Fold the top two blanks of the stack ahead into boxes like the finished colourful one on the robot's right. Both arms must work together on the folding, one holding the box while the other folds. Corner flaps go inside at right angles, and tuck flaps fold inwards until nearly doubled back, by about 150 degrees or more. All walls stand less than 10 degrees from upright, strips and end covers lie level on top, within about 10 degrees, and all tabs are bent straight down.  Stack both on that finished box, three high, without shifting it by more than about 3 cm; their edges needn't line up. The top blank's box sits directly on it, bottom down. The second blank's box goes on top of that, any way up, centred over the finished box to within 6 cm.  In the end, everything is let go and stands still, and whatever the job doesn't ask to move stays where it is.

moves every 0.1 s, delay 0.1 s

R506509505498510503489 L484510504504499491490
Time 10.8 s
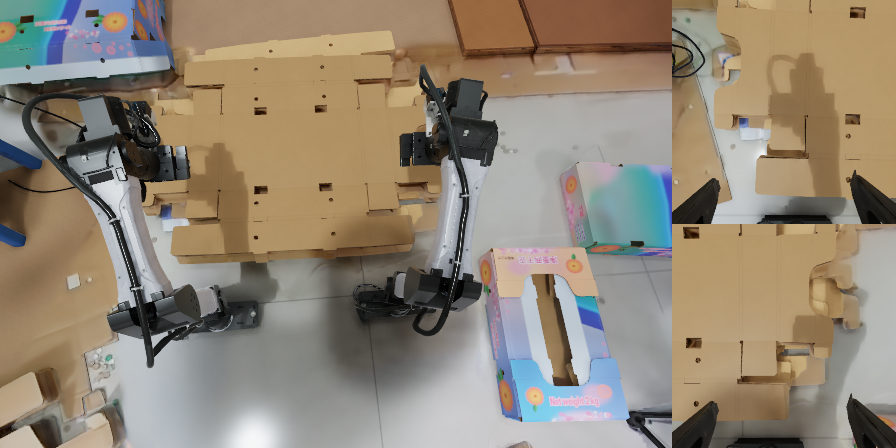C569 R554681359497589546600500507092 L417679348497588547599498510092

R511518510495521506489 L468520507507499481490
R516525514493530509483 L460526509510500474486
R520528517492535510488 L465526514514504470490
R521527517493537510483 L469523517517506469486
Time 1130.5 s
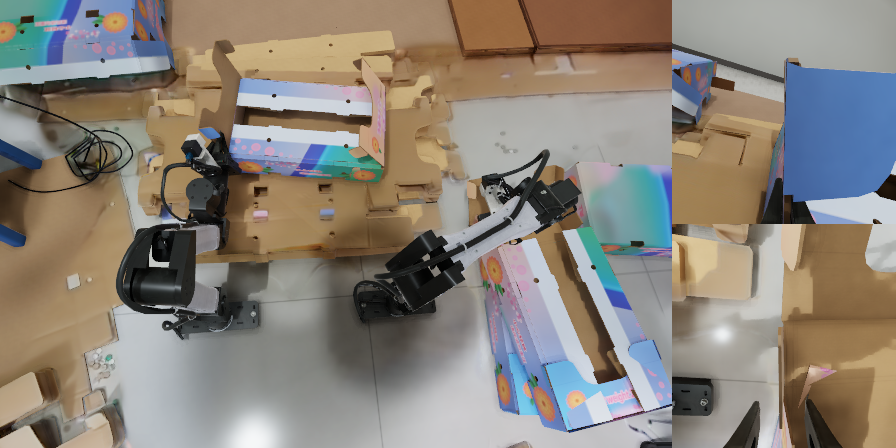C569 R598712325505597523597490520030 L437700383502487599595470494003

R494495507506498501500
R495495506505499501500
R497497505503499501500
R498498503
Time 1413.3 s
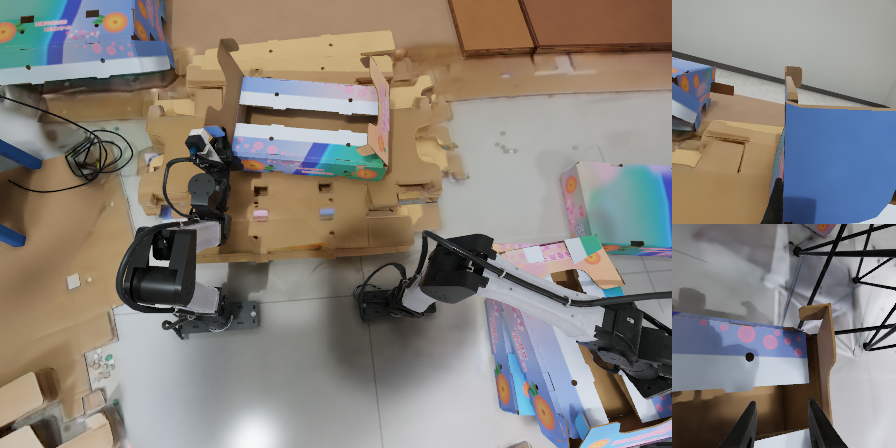C569 R654686244572565477514454412035 L438698385502486599596474494003

R508498483495495497500
R510498485495496497500
R509499485496497497500
R508501487497497498500
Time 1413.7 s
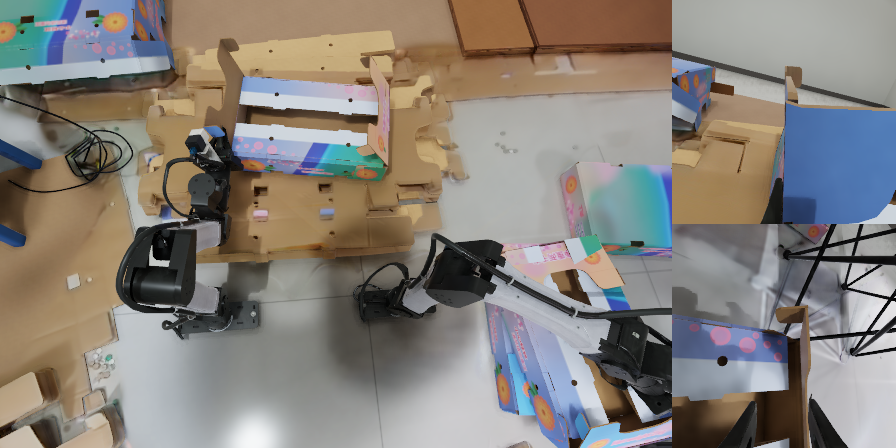C569 R656686238574562475514449415035 L438698385502486599596474494003

R506499488497497498500
R506498489498497497500
R506498490498498497500
R506498490498498497500
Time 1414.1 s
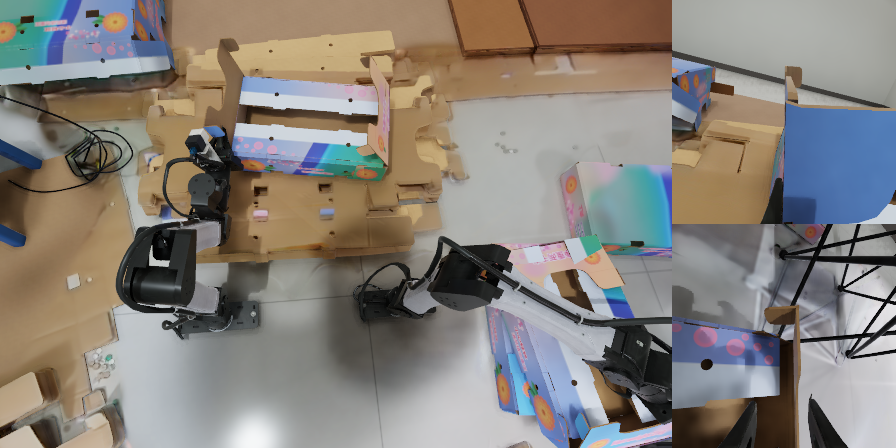C569 R658687235575561474515447417035 L438698385502486599596474494003

R506499490498498498500
R504498492498498498500
R502498494499498498500
R501497496
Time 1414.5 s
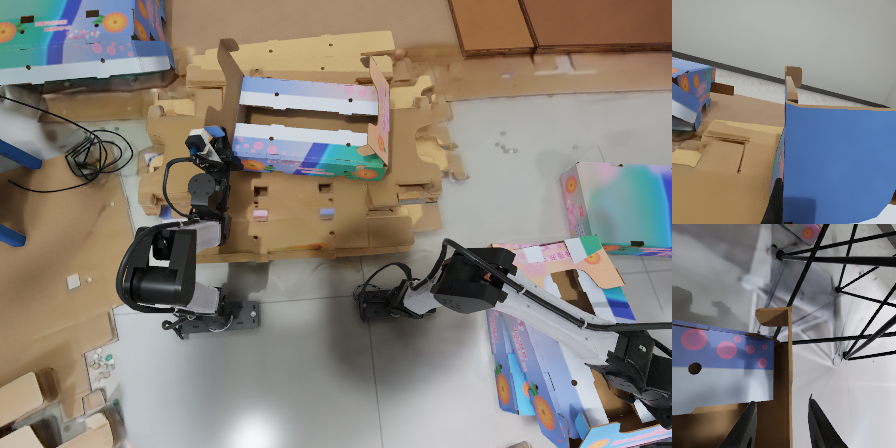C569 R659688233575560473514446417035 L438698385502486599596474494003

R501497496
R501497497
R501497497
R501498497
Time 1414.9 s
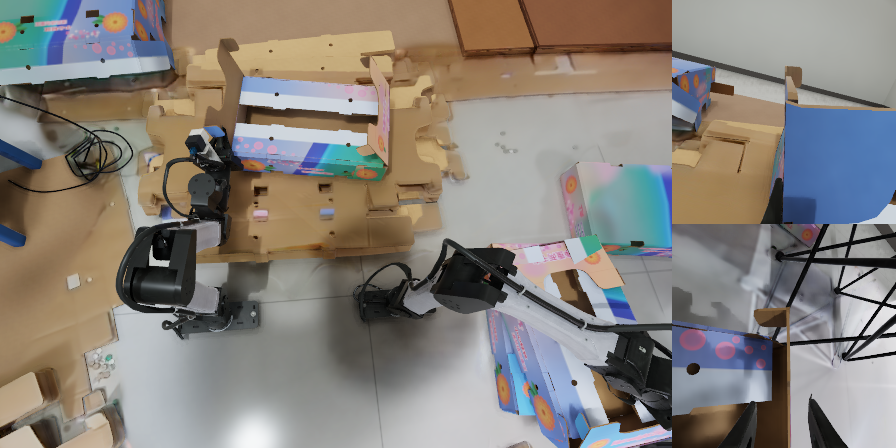C569 R659687232576560474514445418035 L438698385502486599596474494003

hold
hold
hold
hold
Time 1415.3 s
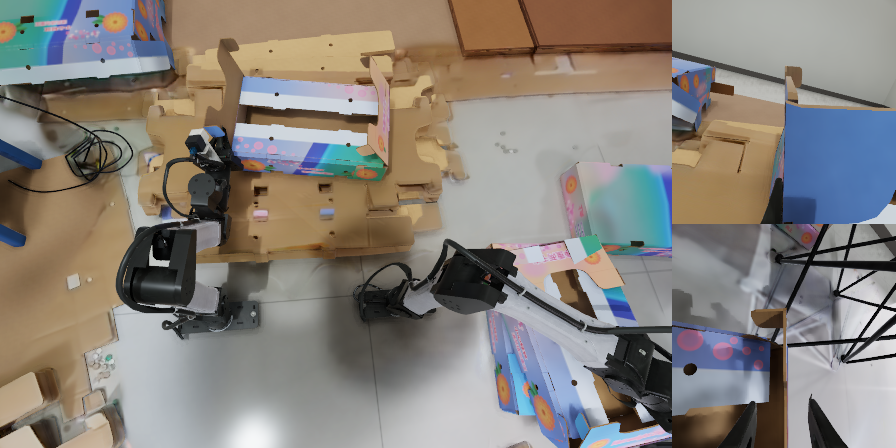C569 R660687232577559475515445418035 L438698385502486599596474494003

hold
R506505497
R512509495
R516514494
R517517495
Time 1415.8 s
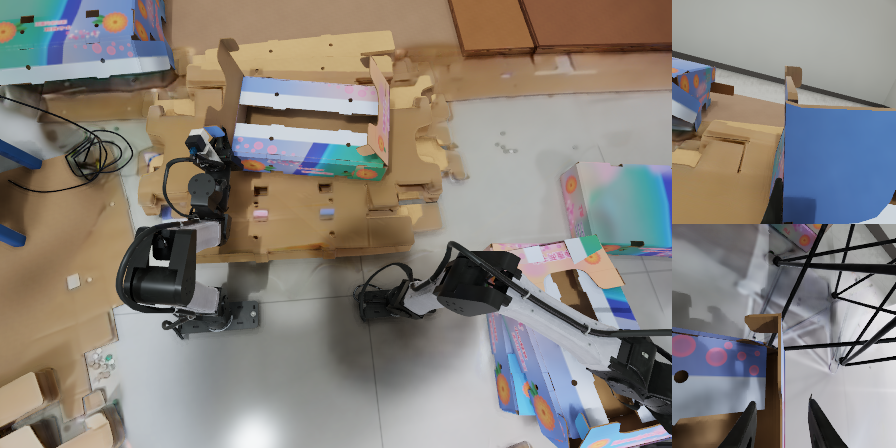C569 R662688230577558474515444418035 L438698385502486599596474494003

R517515496500500501496
R517513496
R518512496500501501492
R518513497500501501494
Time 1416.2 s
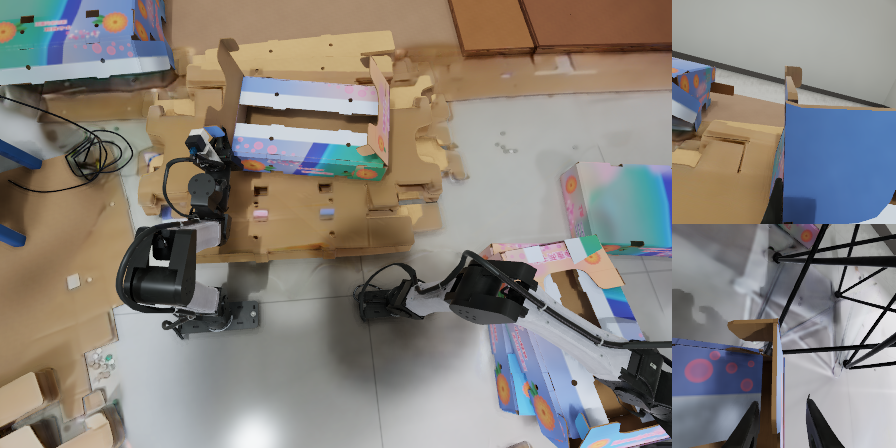C569 R668693227577559475515445418030 L438698385502486599596474494003

R513510500
R507506502
R503501503500501500487
R502498503500501500487
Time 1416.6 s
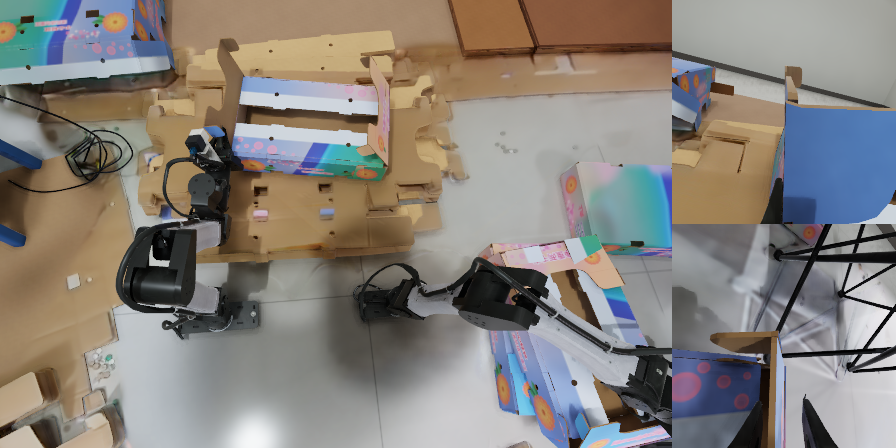C569 R671696226577559475516445418023 L438698385502486599596474494003

R502499503500501500494
R501500503
R501501503
R500501502
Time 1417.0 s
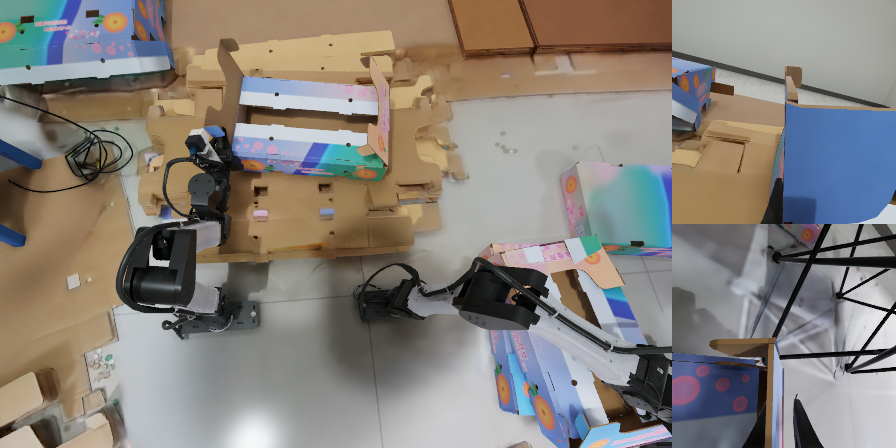C569 R672696226577559475515445418014 L438698385502486599596474494003

R499501501501501500495
R499501500500500500495
hold
hold
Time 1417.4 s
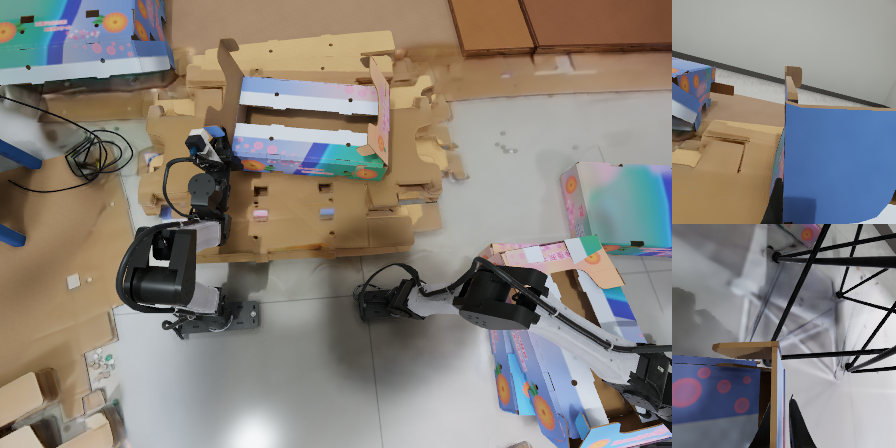C569 R672696227577559474515445418008 L438698385502486599596474494003

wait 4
R499502501
R499502501
R499502501
hold
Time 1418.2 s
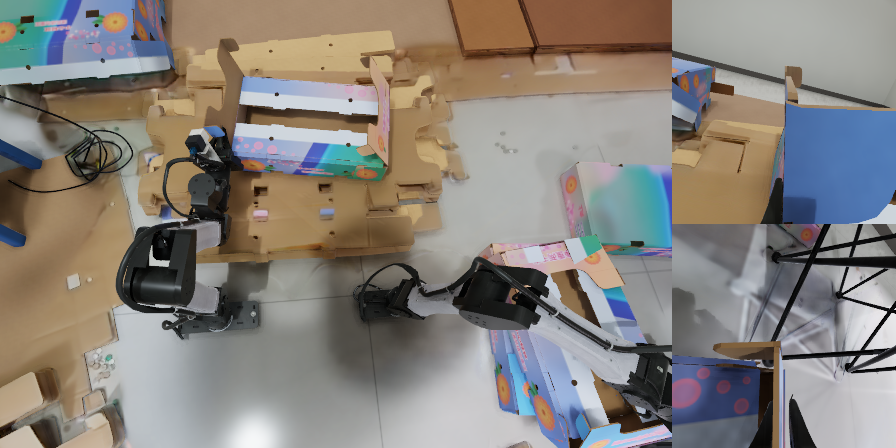C569 R672696227577559474514445418008 L438698385502486599596474494003

hold
hold
hold
hold
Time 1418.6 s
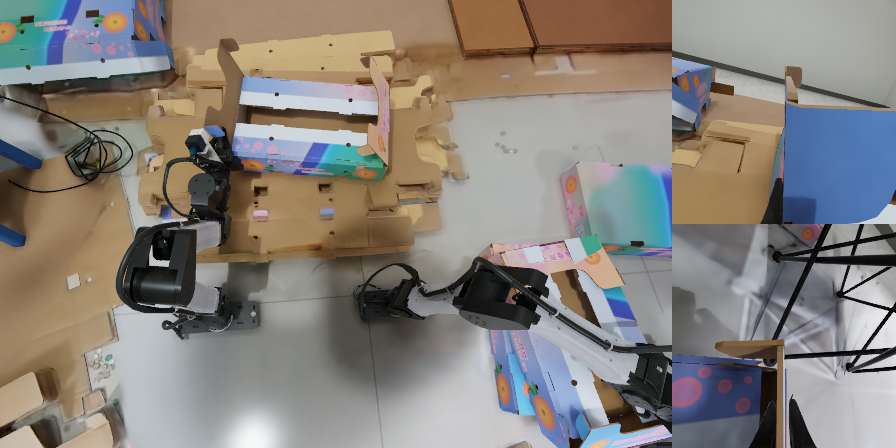C569 R672696227577559474515445418008 L438698385502486599596474494003

R500499501500500500493
R499499501500500500493
R499498501
R500499500
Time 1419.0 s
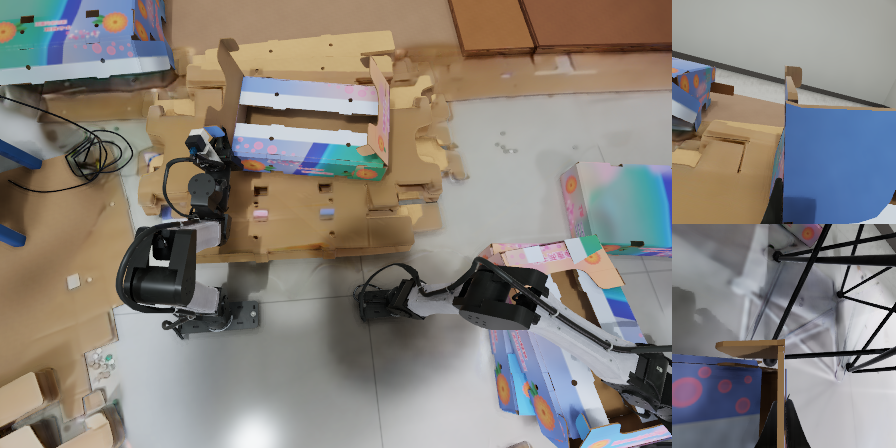C569 R672696227577559474515445418003 L438698385502486599596474494003

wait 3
R499498506497500500498
R498497512495500499498
R496497516492500499498
R496497519492500499498
R496498519491500499498
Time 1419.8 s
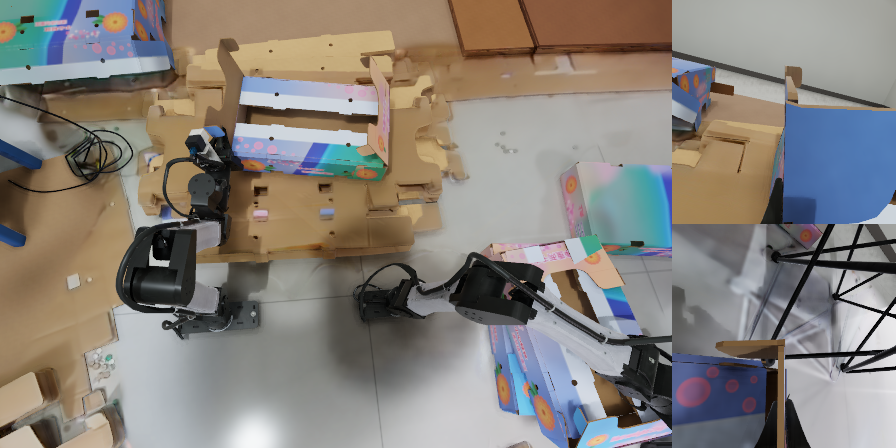C569 R671697230577557471514440421003 L438698385502486599596474494003

R496499519491500499498
R496500518491501499498
R495501518491501499498
R495502517491501498498
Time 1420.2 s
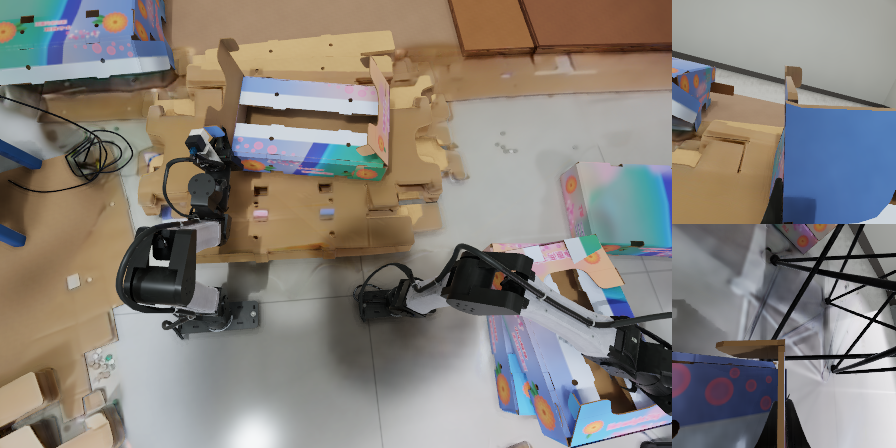C569 R670697236578552465514432428003 L438698385502486599596474494003

R496502516491501498498
R497501511494501499498
R498499506
R498498502499500500514
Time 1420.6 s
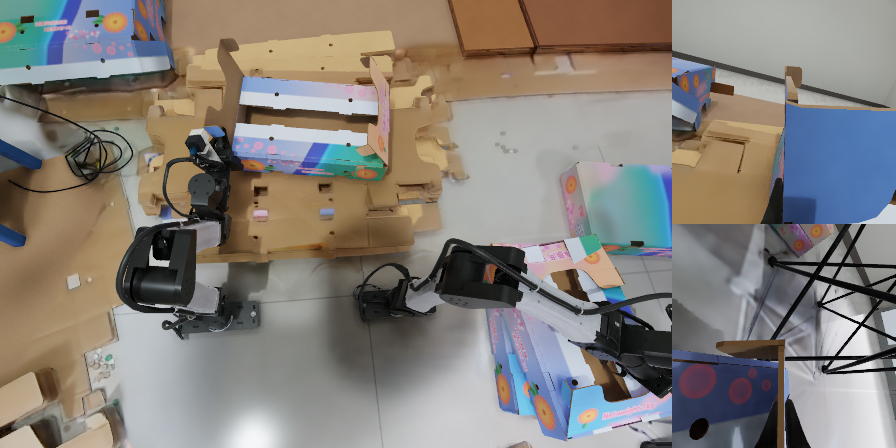C569 R670698240579548461512426434003 L438698385502486599596474494003

R499498501499500500506
R499497501
R499497500
R499497500
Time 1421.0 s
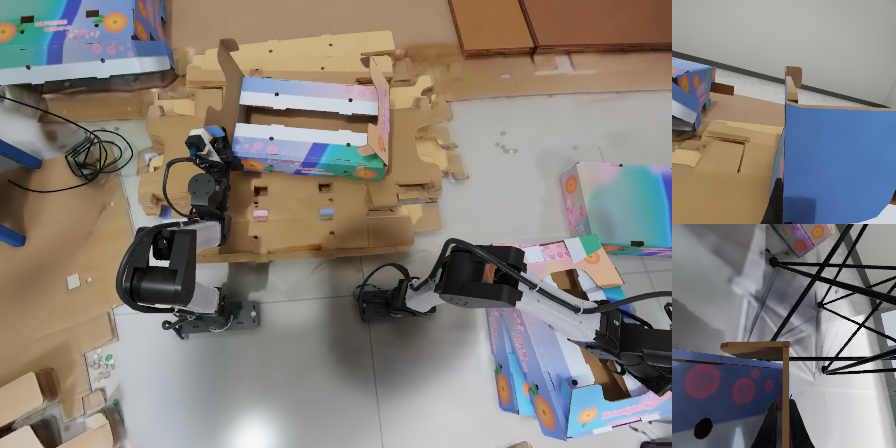C569 R670698241579548461513426434006 L438698385502486599596474494003

R499498500
hold
R500500500500500500505
R500501499500500500505
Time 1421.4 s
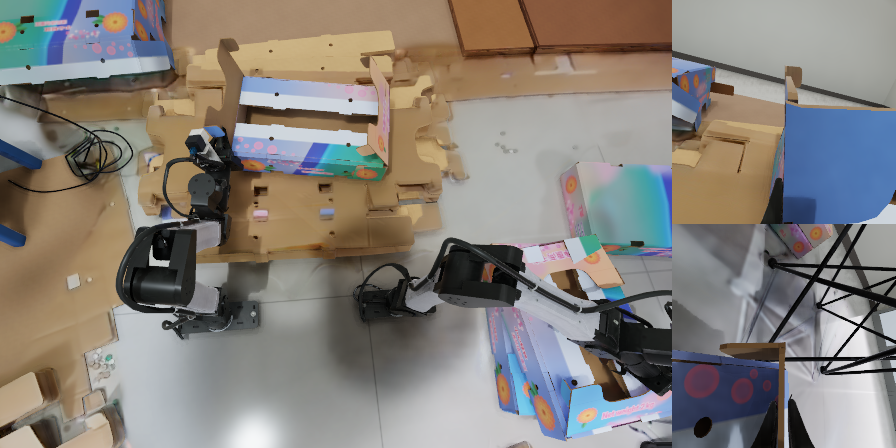C569 R669697241579547461513425435007 L438698385502486599596474494003

hold
hold
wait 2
R500500499500500500508
R500500499500500500508
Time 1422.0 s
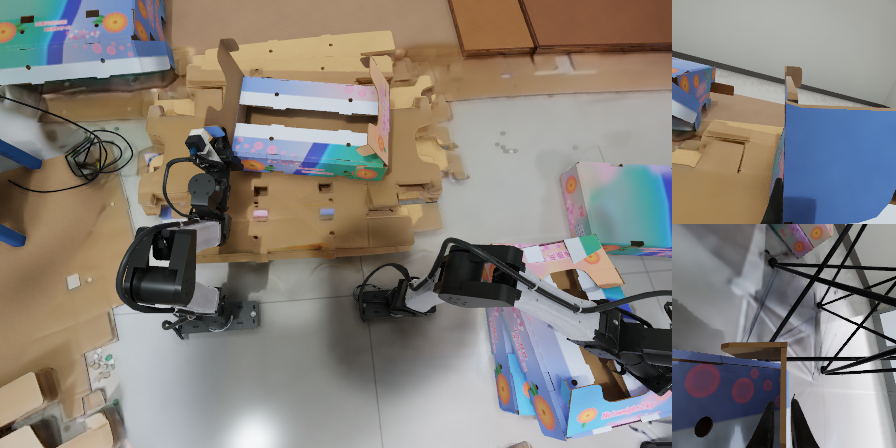C569 R669698241579547461513425435012 L438698385502486599596474494003

hold
hold
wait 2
R500500500500501500508
R500500500500501500508
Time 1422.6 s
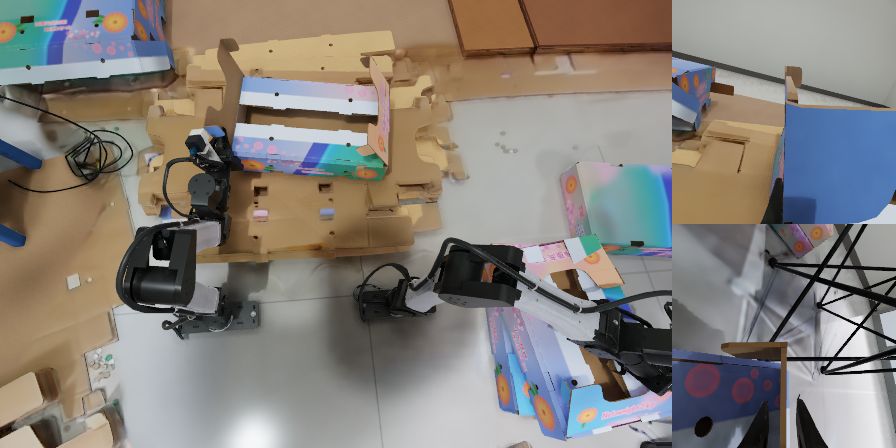C569 R669698241579547461513425435020 L438698385502486599596474494003

hold
hold
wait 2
R493496504
R486492508
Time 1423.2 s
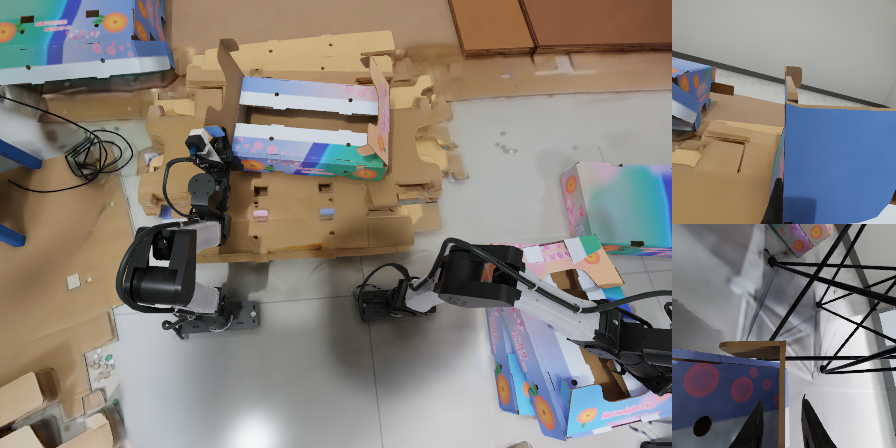C569 R669698241579547461513425435025 L438698385502486599596474494003

R487491508
R487489509
R487493509
R486497509
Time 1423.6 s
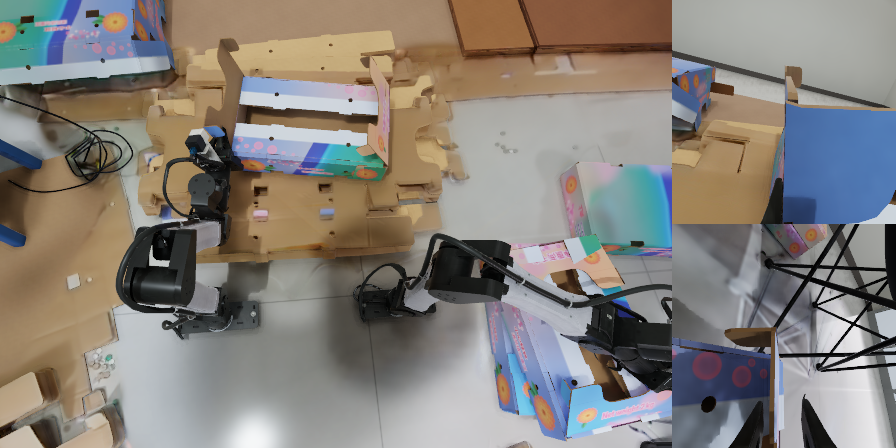C569 R665694242579546460511425435025 L438698385502486599596474494003

R491498507
R493499506
R493501506
R491501507
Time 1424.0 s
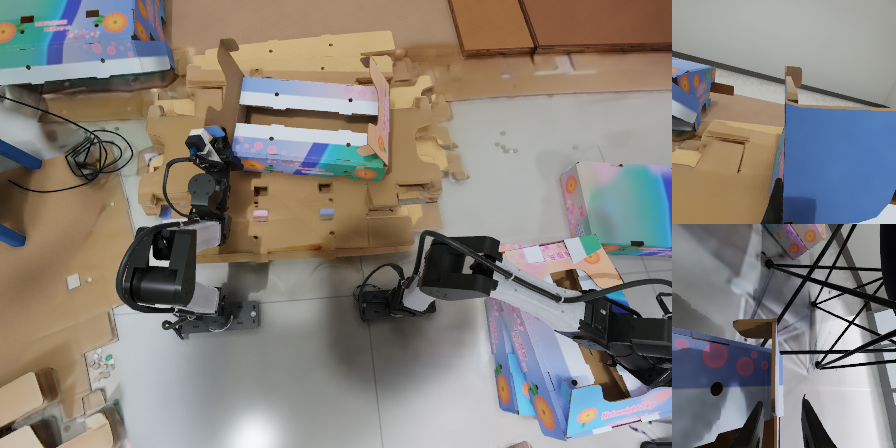C569 R662692244579546460511425435025 L438698385502486599596474494003

R492499507
R492498507
R492499506
R494501505
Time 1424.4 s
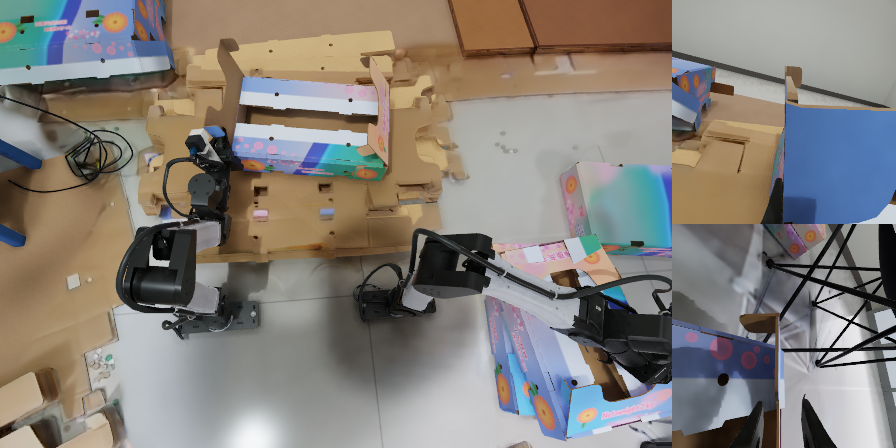C569 R660691245579546460511425435025 L438698385502486599596474494003

R497502504
R499504503
R499504503
R499504503
R499504503
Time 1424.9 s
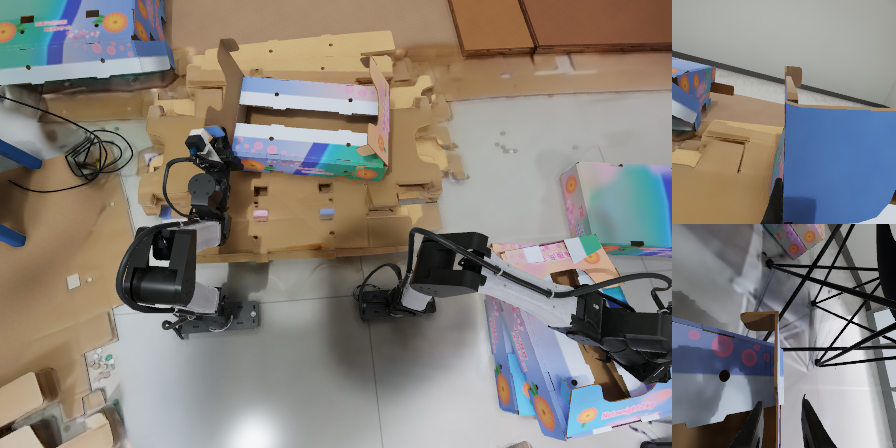C569 R659690246579546460511425435025 L438698385502486599596474494003

R499503502
R499502501
hold
hold
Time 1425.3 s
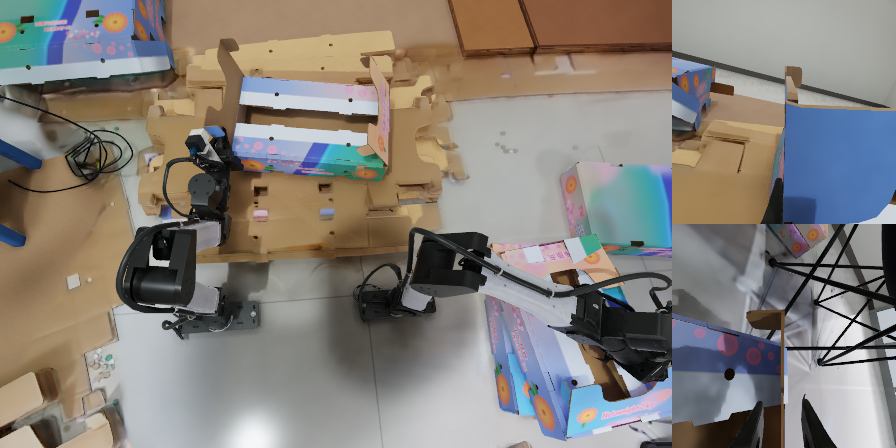C569 R658691246579547461512425435025 L438698385502486599596474494003

hold
R497487501507501502488
R493475502513503503488
R498463492516505500489
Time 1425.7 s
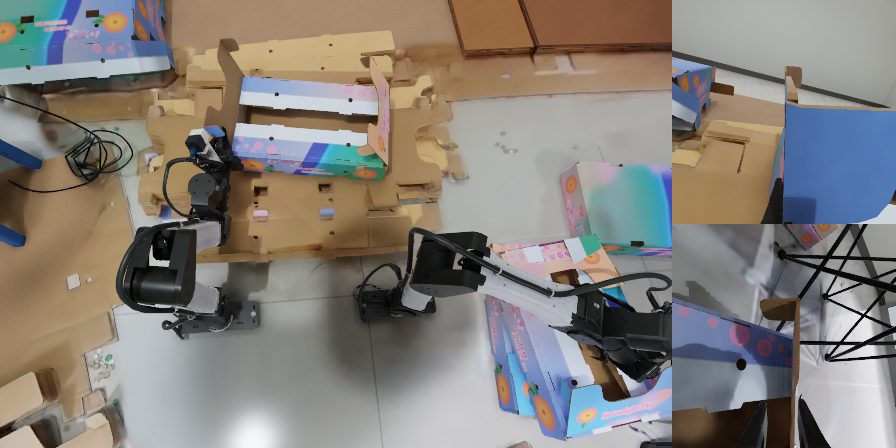C569 R656693247575555462517430431017 L438698385502486599596474494003

R503464483519506497495
R504486473522507500500
R504503469523506503500
R505507469524505503500
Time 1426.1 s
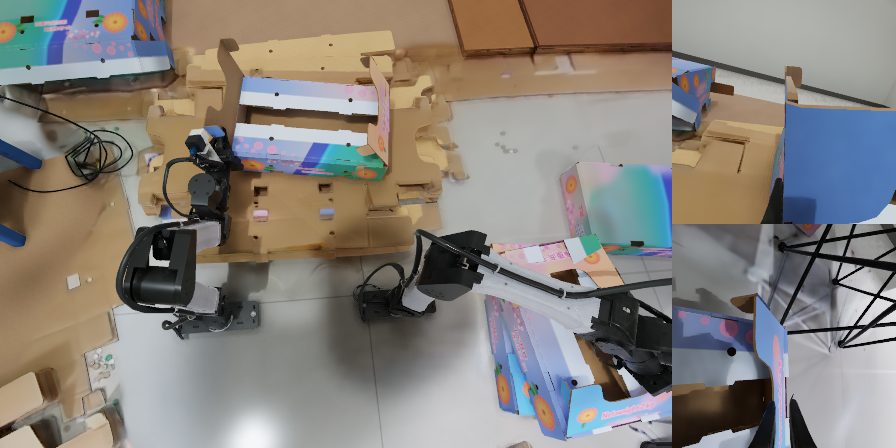C569 R652684242569564467513444418008 L438698385502486599596474494003

R505504470524505502500
R506502471523504501500
R506503471523504500500
R507510474523504501492
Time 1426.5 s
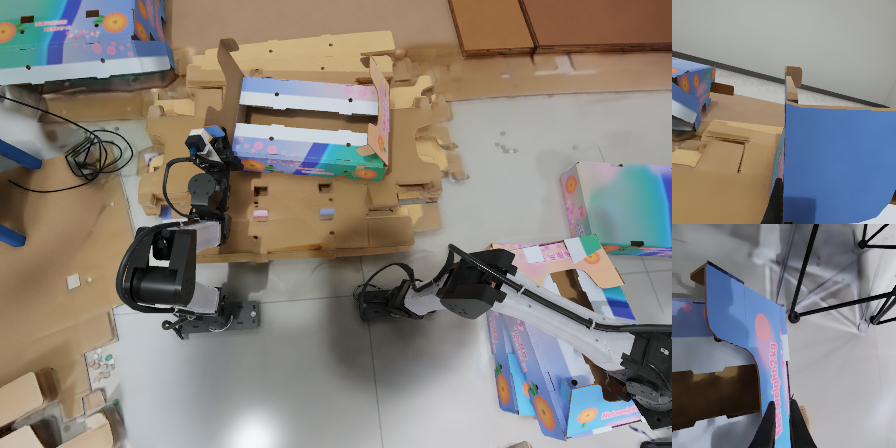C569 R650686232561576479508467406008 L438698385502486599596474494003

R507516478523505501492
R509526487523505501500
R509534493523505501500
R508529500517503500500
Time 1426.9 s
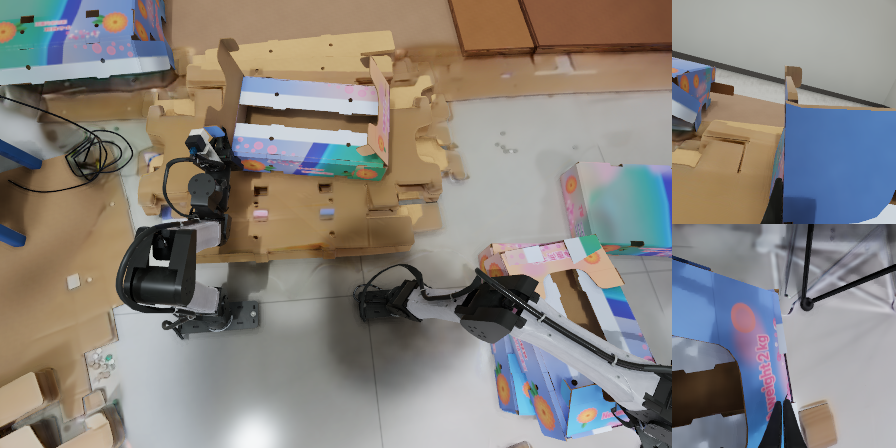C569 R649692226556583493502490401000 L438698385502486599596474494003

R506522504511501499500
R504518507506500499500
R502515507504500499500
R501506507502499497500
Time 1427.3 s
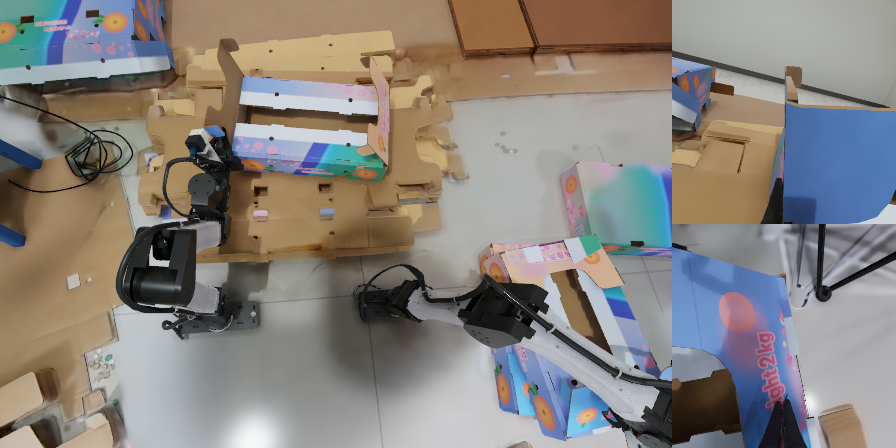C569 R650701227553585500499501400000 L438698385502486599596474494003

R501498506500499496500
R502495507500498496500
R503497507500498496500
R503501507500497497500
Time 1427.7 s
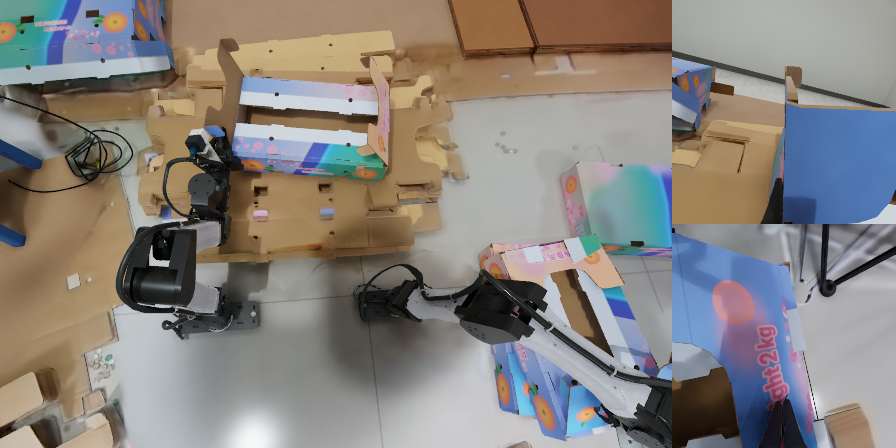C569 R649703229553585500498502400000 L438698385502486599596474494003

R503504509501497497500
R503505509501497497500
R503506508501497497500
R503506507501497497500
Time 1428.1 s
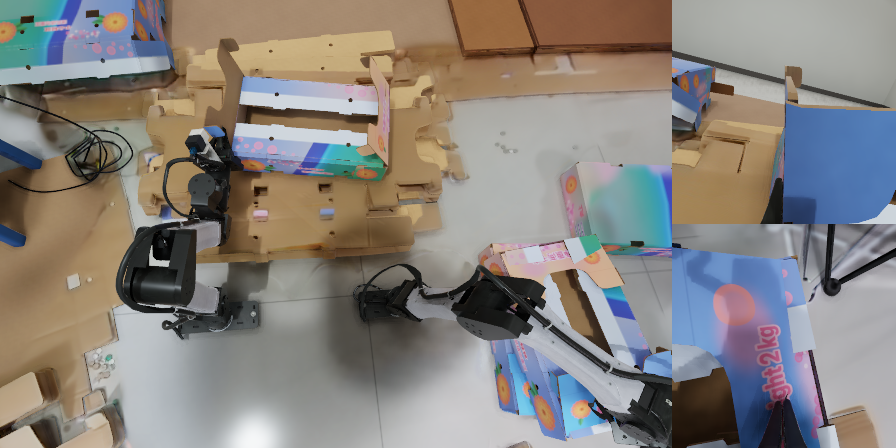C569 R649706230554584501499501400000 L438698385502486599596474494003

R503506507501497497500
R504502505501497498500
R504498504501498498500
R504489502500498497500
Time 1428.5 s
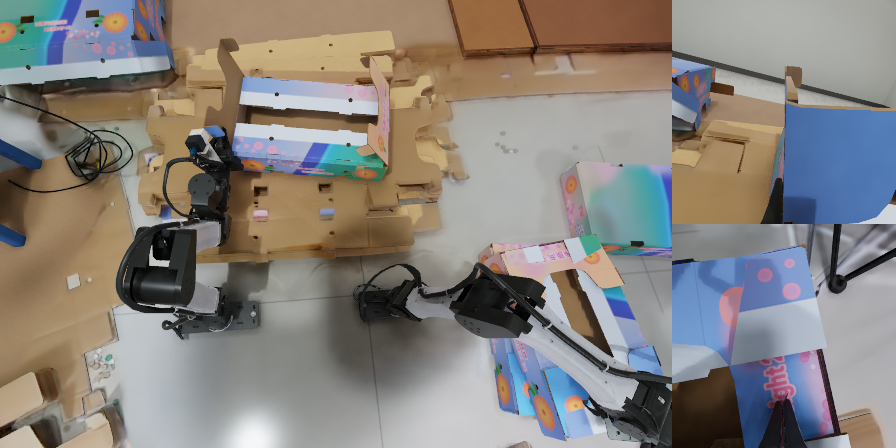C569 R649709232554584502500502400000 L438698385502486599596474494003

R504481500500498497500
R504474499500498497500
R508468495499498495500
R508479495499498496500
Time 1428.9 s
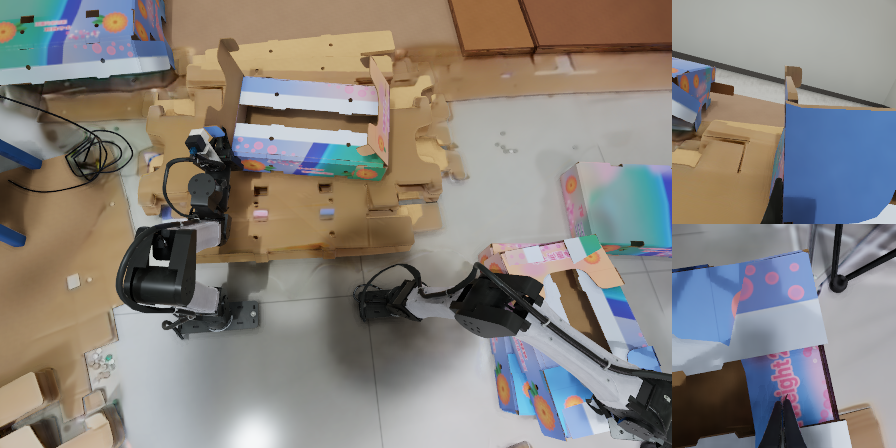C569 R648704232553585502500502400000 L438698385502486599596474494003

R508491495500498497500
R506501496
R507502496
R507502496
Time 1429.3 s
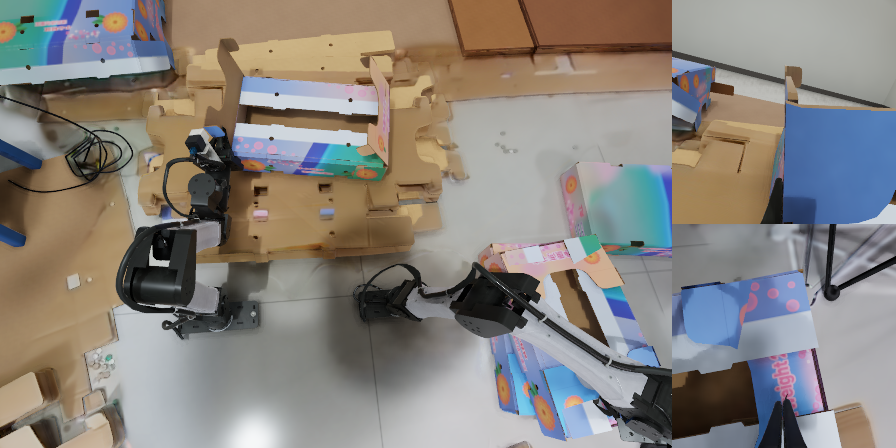C569 R648700232555584501500501400000 L438698385502486599596474494003

R507502496
R505503498
R503503499
R502500499
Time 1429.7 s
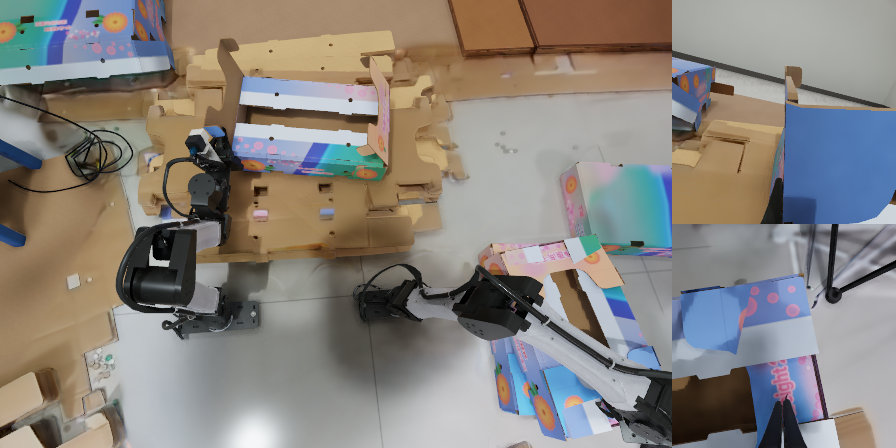C569 R650700232555583503501502400000 L438698385502486599596474494003

hold
hold
hold
hold
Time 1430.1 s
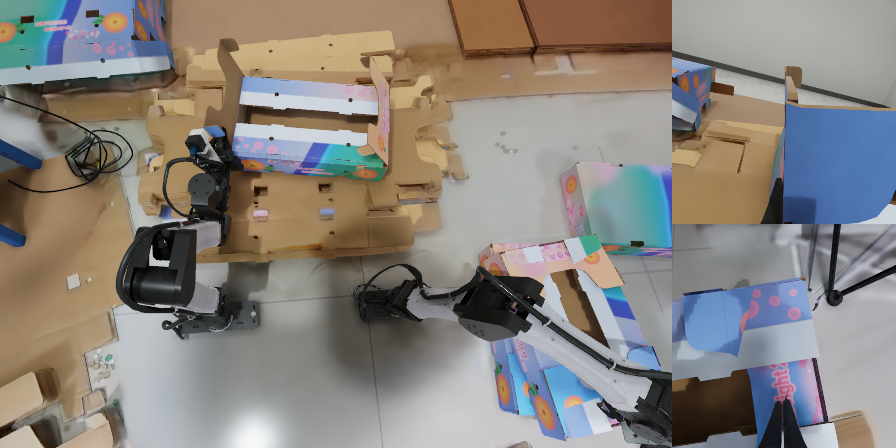C569 R650700232556583503503502400000 L438698385502486599596474494003

hold
R499504506500498500500
R499506513500495501500
R498509520500492501500
R497510523500491501500
R498507527499490500500
R498501528498490499500
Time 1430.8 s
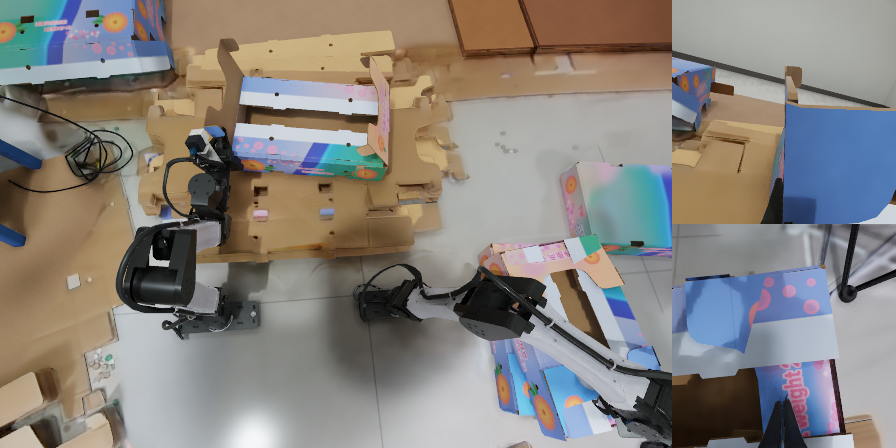C569 R650705235553584508508504400000 L438698385502486599596474494003

R497501523498492498500
R496504517498493497500
R495509511498496497500
R495513509499497498500
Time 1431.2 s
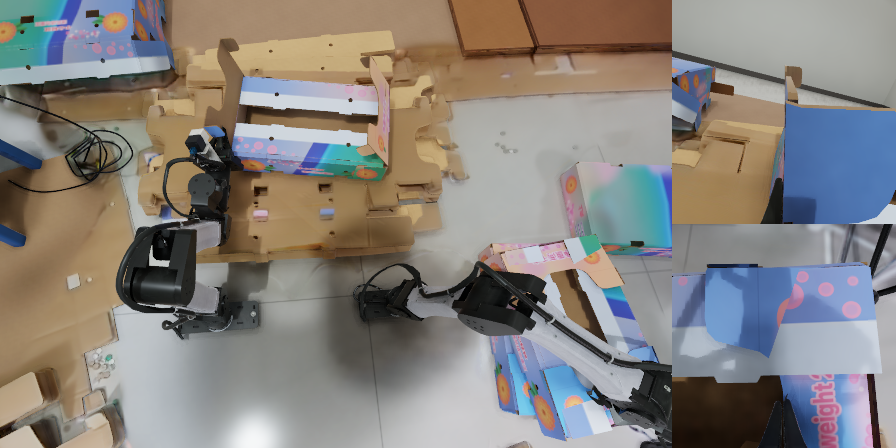C569 R650709240553584511516503401000 L438698385502486599596474494003

R495506506
R496499504
R498494500
R498495498
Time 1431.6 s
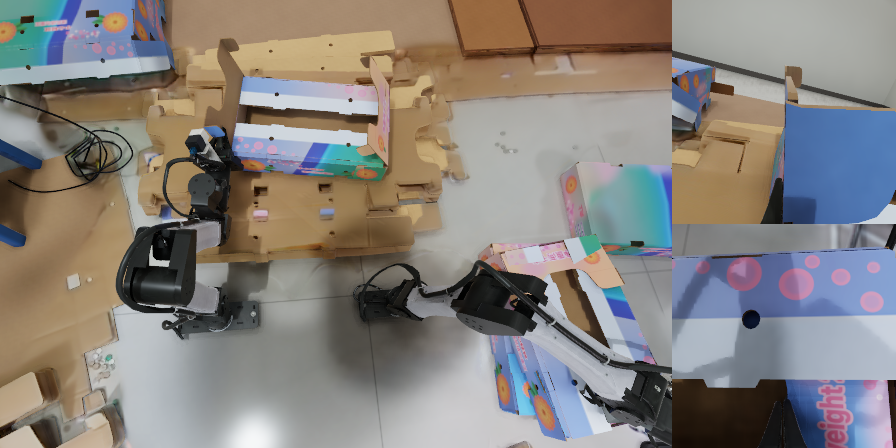C569 R650713241552584512518503402000 L438698385502486599596474494003

R499495497
R500495496
R500495493
R500496492
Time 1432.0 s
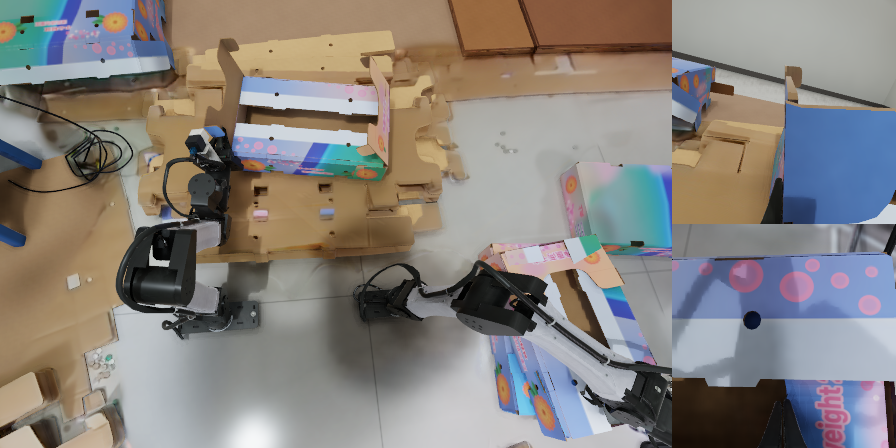C569 R650712240553584512519502402000 L438698385502486599596474494003

R500499493
R500501493
R499501496
R499500497
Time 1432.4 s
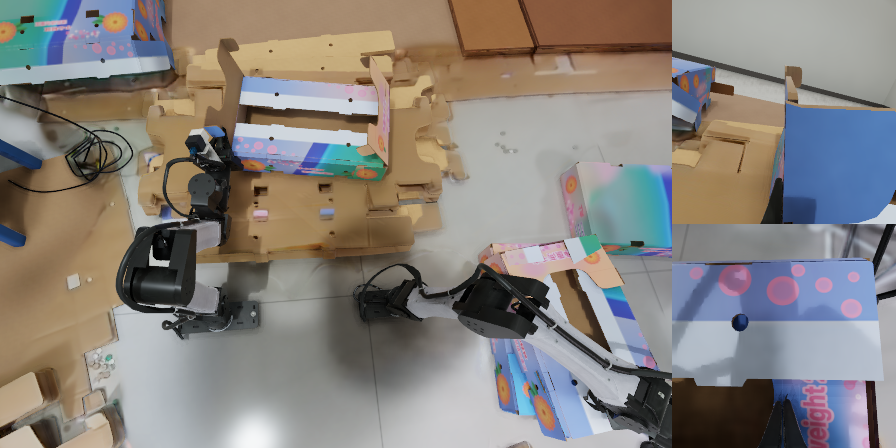C569 R651712238554584512519502402000 L438698385502486599596474494003

R498499504
R497498510
R496494512
R495489511
R495483511
R496477510
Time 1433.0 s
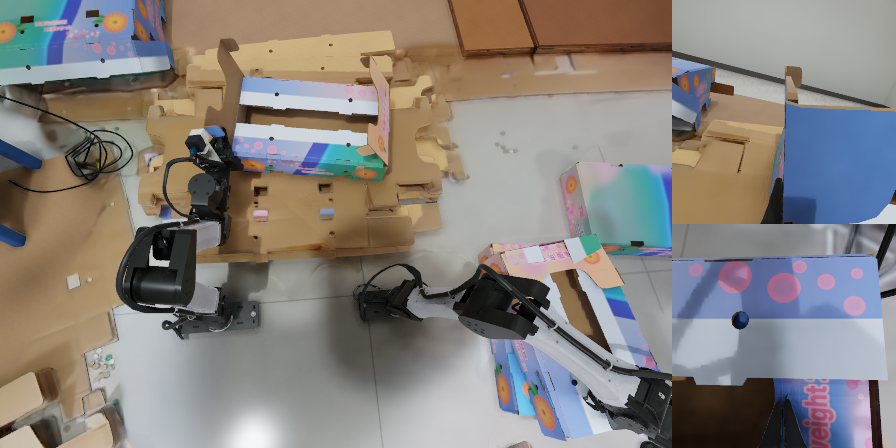C569 R650712239552584513519503402000 L438698385502486599596474494003

R498470507498501498500
R499469506498502497500
R499475505498502497500
R499482504498502498500
